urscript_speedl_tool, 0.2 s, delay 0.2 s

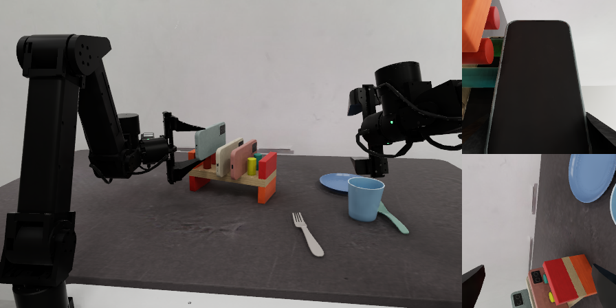R 251 151 669, -10 34 93, 5 94 -34, 87. L -77 199 789, 89 -1 46, -1 -100 -1, 74. Camera 346, 0 27 96, 100 0 0

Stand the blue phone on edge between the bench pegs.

speedl(in_tool([0.000, 0.000, 0.000, 0.00, 0.00, 0.00]), a=5) # right
rq_move(1) # right
speedl(in_tool([0.015, -0.052, 0.018, -0.02, -0.01, 0.03]), a=5) # left
rq_move(158) # left
